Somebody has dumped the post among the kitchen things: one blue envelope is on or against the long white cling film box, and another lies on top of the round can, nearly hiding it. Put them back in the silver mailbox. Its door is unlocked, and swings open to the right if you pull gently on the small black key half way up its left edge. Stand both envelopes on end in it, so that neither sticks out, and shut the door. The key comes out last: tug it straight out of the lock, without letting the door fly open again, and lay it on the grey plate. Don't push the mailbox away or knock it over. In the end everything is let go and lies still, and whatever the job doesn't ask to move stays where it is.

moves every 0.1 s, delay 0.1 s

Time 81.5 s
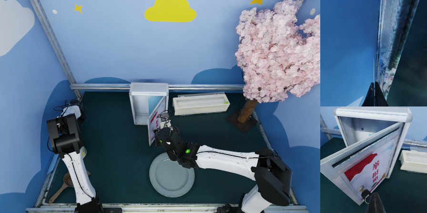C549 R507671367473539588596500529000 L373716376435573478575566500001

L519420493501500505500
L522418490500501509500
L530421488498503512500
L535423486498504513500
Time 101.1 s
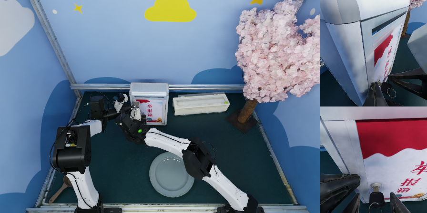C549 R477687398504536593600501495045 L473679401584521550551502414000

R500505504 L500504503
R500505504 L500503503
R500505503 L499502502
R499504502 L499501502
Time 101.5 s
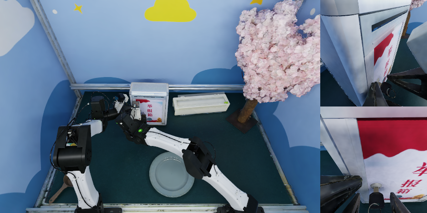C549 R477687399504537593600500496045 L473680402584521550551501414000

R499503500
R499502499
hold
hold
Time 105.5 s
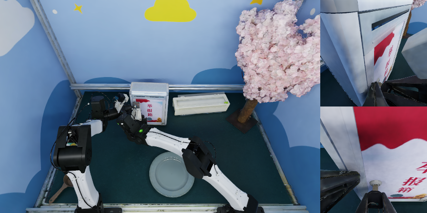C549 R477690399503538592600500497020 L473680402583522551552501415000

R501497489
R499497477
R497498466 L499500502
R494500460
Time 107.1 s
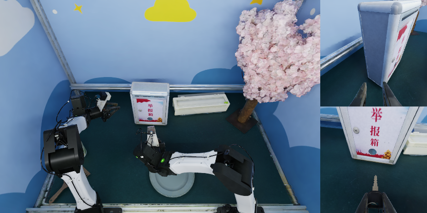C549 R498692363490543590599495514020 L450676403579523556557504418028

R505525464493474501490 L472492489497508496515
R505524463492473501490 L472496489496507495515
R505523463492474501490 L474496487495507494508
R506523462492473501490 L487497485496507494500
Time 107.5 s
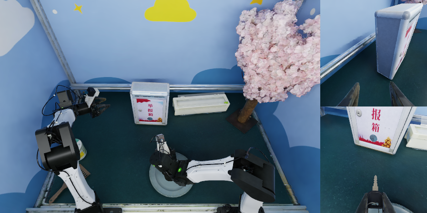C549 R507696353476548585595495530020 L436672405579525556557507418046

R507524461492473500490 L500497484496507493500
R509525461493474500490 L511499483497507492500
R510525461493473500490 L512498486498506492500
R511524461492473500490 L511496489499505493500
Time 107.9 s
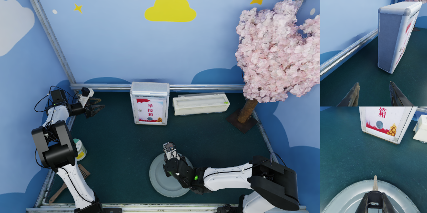C549 R515701344462552576588496547020 L432672403579526555556505417046

R510523461492473499490 L510496489499505493500
R506525466493476500490 L509497490499504494500
R502528471494479500490 L508498492499503495500
R498527477495483500490 L505498495499502497500
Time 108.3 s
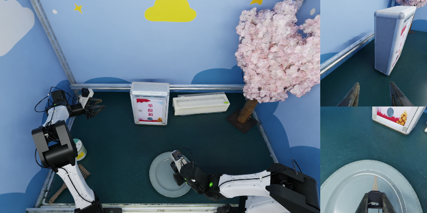C549 R522705335451556566579498561020 L433672402582523552553502415046

R494525482496486500490 L503497498
R491522486497489501490 L501496500
R491524488497490501490 L500496501
R493521488497491501490 L500496501
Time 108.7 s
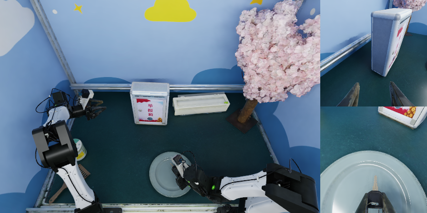C549 R523710332447557563576498565020 L434672400583522551552500415046

R493519489497491501490 L500496502
R492517490497491501490 L499497502
R493520489497491501490 L499496502
R494522489496492500490 L499496502
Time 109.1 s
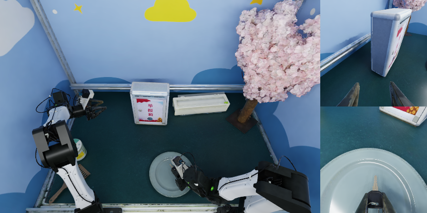C549 R523712332446557562575498566020 L435672400584522551552500414046

R495522489496492500490 L499497501
R494518490497492500490
R495515490497492501490
R496513489497492500490
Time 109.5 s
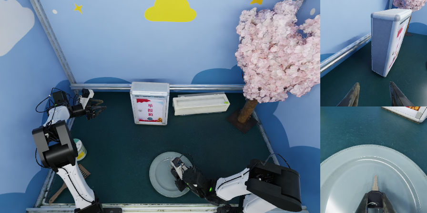C549 R522715332446557562575498566020 L435672401583522551552500414046

R496513489496492500490
R497513489496492499490
R497514489496492499490
R497512490497493499490
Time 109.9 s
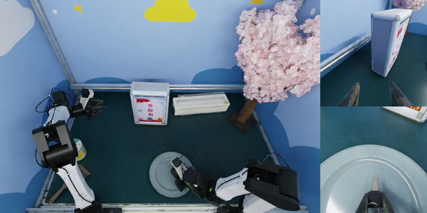C549 R522716332445557561574499567020 L435672401583522551552500414046

R496508492497495500490
R496502495499497501490
R497499497
R499500498
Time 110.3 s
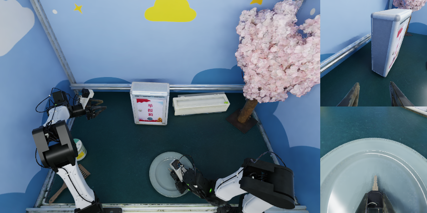C549 R522718330443559557571500570020 L435672401583522551552500414046

hold
hold
hold
hold
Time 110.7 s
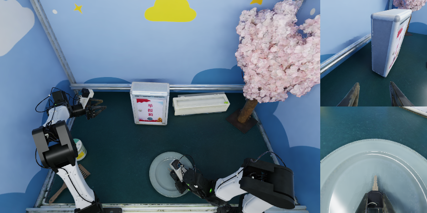C549 R521718330442558557571501571020 L434671401583522551552501415046

hold
R501501500500500500526
R501501500500500500526
R500500500500500500523
R499499501
R499498501
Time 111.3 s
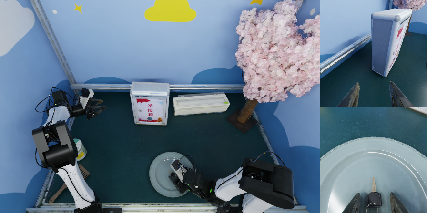C549 R522719330443559557571500571045 L434671401583522551552501415046

hold
R501488499
R503478497
R506465494
R509461491
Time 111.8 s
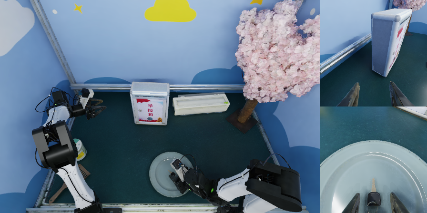C549 R522714329441557557571501571045 L434671401583522551552501415046

R515459487498500496500
R519458485497501494500
R518475488496502493500
R515495492496502492500
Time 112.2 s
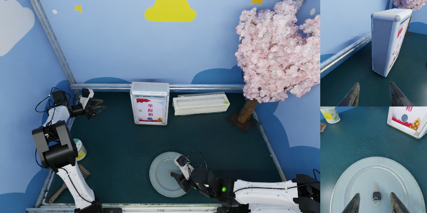C549 R523699327437552558569503572045 L434671401583522551552501415046

R513513496495503490500
R509512498496502493500
R505503499498502497500
R502497501
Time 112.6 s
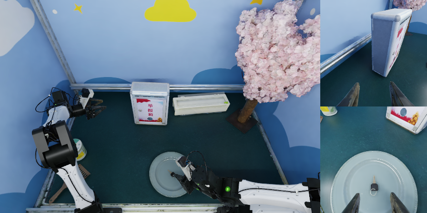C549 R526698325442559556570500572045 L434671401583522551552501415046

R500495501
R498494501
R498494501
R499496501
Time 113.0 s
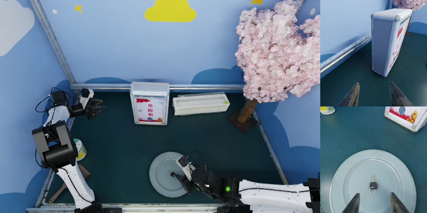C549 R527698325443559557571500571045 L434671401583522551552501415046

R499498500
hold
hold
hold
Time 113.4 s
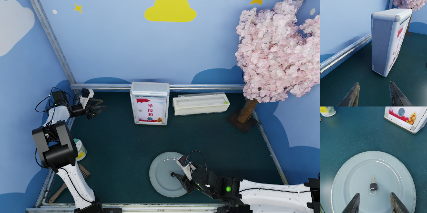C549 R527697325443559557571500571045 L434671401583522551552501415046

hold
hold
hold
hold
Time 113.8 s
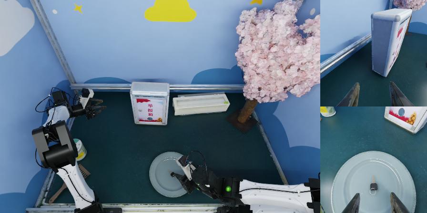C549 R527697325443559557571500571045 L434671401583522551552501415046

hold
hold
hold
hold
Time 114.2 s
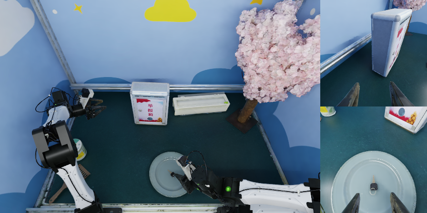C549 R527697325443559557571500571045 L434671401583522551552501415046

hold
hold
hold
hold
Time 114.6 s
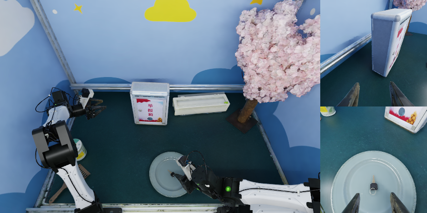C549 R527697325443559557571500571045 L434671401583522551552501415046

done
